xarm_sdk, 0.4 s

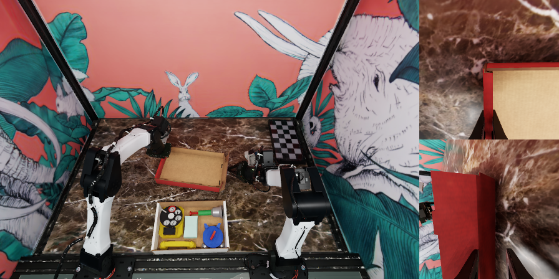R 374 -168 40, 42 71 -56, -11 -58 -81, 29. L 461 153 39, 24 -5 -97, -17 -99 1, 9. Camera -126 -58 870, 64 -1 -77, -1 -100 0
right.set_servo_cartesian([374.0, -167.9, 40.3, -125.0, -9.7, -23.9])
right.set_gripper_position(254)
left.set_servo_cartesian([461.1, 152.7, 38.7, 179.5, -14.1, -9.4])
left.set_gripper_position(78)

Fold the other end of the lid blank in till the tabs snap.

right.set_servo_cartesian([374.2, -166.2, 41.4, -124.5, -9.8, -23.6])
right.set_gripper_position(258)
left.set_gripper_position(0)
